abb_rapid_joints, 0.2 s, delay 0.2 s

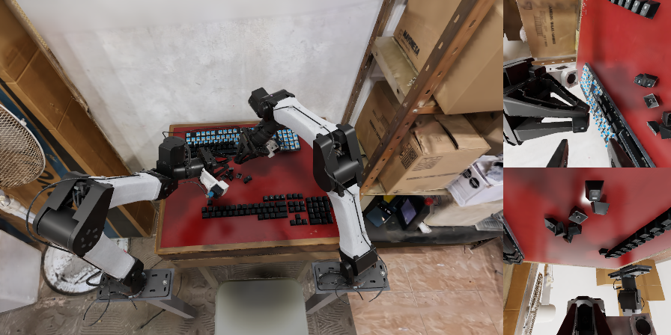R joints 28 127 112 -70 -41 98, 343 0 122, -26 62 -74, -93 -38 1, 16. L joints -26 92 39 27 37 107, 329 42 127, 39 -85 -36, -14 33 -93, 36. Camera -164 -28 853, 54 -1 -84, -4 -100 -1
T_ROB_R: MoveAbsJ [28.0,126.9,111.9,-70.0,-41.4,97.8], vmax, fine, tool0;
T_ROB_R: g_MoveTo 15.6;
T_ROB_L: MoveAbsJ [-25.6,92.2,38.9,26.8,36.8,106.5], vmax, fine, tool0;
T_ROB_L: g_MoveTo 36.2;

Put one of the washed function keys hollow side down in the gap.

T_ROB_R: MoveAbsJ [27.9,126.8,111.9,-70.0,-41.5,97.8], vmax, fine, tool0;
T_ROB_R: g_MoveTo 11.5;
T_ROB_L: MoveAbsJ [-25.8,92.5,39.7,27.0,38.1,106.8], vmax, fine, tool0;
T_ROB_L: g_MoveTo 26.3;
